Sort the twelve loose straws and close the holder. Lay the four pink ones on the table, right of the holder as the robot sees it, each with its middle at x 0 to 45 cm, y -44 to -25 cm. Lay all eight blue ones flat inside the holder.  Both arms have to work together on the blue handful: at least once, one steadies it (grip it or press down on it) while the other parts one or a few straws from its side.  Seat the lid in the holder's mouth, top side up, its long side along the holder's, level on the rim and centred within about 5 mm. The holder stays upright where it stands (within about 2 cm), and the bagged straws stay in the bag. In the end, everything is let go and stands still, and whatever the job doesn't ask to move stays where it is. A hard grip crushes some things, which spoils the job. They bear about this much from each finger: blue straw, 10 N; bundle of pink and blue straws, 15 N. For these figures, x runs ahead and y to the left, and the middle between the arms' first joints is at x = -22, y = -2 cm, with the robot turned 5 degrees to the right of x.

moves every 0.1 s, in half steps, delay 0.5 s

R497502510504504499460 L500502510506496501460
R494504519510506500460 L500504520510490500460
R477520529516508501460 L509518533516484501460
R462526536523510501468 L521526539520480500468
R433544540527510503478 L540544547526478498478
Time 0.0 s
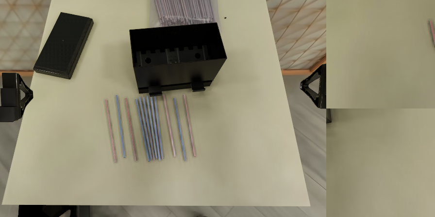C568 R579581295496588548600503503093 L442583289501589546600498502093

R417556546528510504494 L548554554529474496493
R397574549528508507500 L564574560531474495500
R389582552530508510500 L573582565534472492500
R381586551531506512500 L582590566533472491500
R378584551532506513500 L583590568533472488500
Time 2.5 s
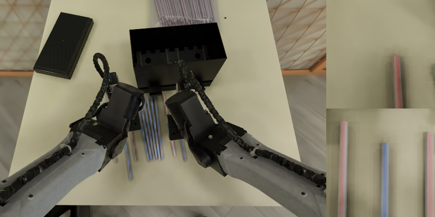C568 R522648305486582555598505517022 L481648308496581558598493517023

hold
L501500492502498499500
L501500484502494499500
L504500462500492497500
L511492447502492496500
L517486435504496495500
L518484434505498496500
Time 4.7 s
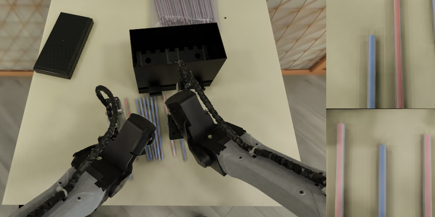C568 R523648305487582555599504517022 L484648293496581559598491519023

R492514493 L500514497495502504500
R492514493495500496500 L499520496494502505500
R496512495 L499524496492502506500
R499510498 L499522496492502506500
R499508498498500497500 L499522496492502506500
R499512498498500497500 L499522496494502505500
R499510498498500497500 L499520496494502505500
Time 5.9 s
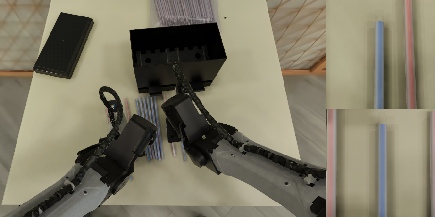C568 R523653303490585552599502516022 L484652291493583555598495519023

R502518493494500495500 L496522495494502505500
R500500500500500500500 L500500500500500500500
R500500500
hold
hold
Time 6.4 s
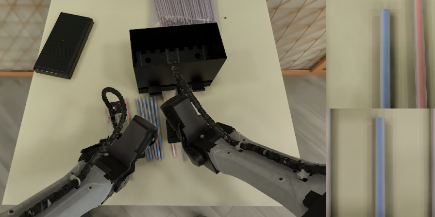C568 R523655303491585551599501515022 L483655290491585553598498519023

L502504499
L502508499496502501500
L499512496494502502500
L498518494492502503500
L500520493491502504500
L496526491489502506500
L500500500500500500500
L500500500
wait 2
R500500497500500500484 L500502500500500500484
R500502497500500500484 L500502500500500500484
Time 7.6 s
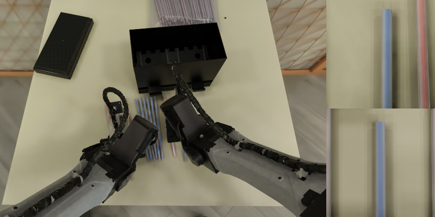C568 R523655304491585552599501515022 L483655291490584553598499520023

R502500499500500500494 L502502499500500500493
R502502499
hold
hold
R506498485496498495500 L496498491495504504500
R513496473494496492500 L490492483490506507500
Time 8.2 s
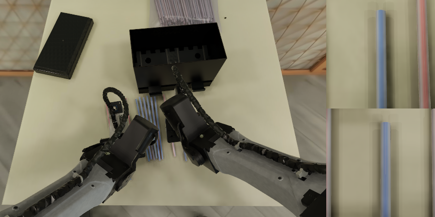C568 R523655304491585552599501515005 L483655291490584553598499520006

R512472459493478488500 L483470478487516512500
R510450450496460481500 L479450475486524515500
R501406457502432479500 L476418478488538514500
R490376470509410478500 L474396482491548514500
R485346479516396481500 L466372485494554512500
R477322489524390485500 L466360485497558512500
R475318506527392490500 L467360489500554510500
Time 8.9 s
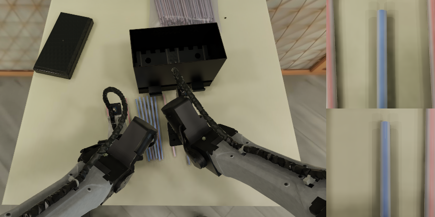C568 R525654300492587549598498519006 L481654288488586550599504516006

R470328513531394492500 L472366493502548509500
R464360539531398492500 L478388497502538506500
R461386559531400492500 L483404500505530504500
R458428591524406489500 L488430504507518500500
R456458612520412490500 L493442510508510497500
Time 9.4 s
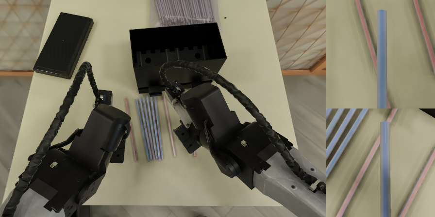C568 R523628297475584548575486564006 L475630287497584555599509492006

R458480618516420491500 L500460510506506495500
R463488615512426493500 L503470510506506495500
R469490600512436496500 L506480508505506496500
R473492587512444499500 L506482508505504496500
R479498565510458500500 L506482508505504496500
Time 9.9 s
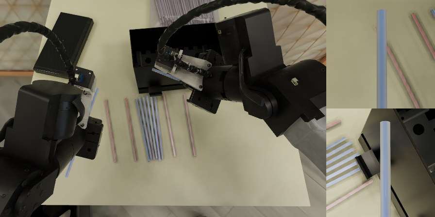C568 R518604312454579542530470590006 L469610288502581559597513478006

R483500555508468501500 L506482508505502496500
R487498537507480502500 L506482508505502496500
R490492530506488505500 L503486508
R494490515504492505500 L501492504
R494488509502494506500
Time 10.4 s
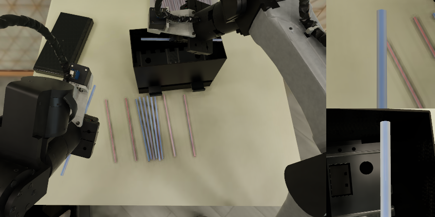C568 R512605338446579529494463593006 L468608288503580559596513477006

R495488504502496506500
R497490502501496504500
R497492502501498504500
R497490502501498504500
R495492504
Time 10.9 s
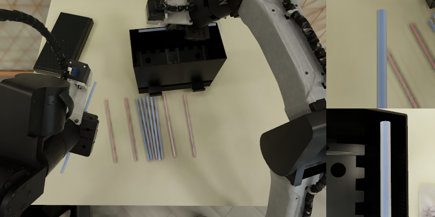C568 R510606346444579527485459590006 L469606289505579561596512477006

R497494502
hold
hold
hold
hold
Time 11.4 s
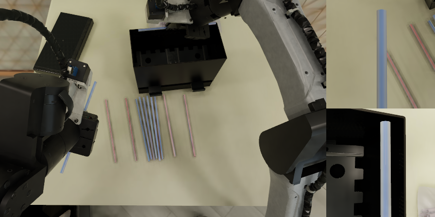C568 R510605346444578526485459590006 L469605289505579561596512476006

R502508503
R504516505499502496500
R503534508497504492500
R506552511493506488500
R507578512488508481500
R505596514487510475500
R507602512485512474500
R504600509484512475500
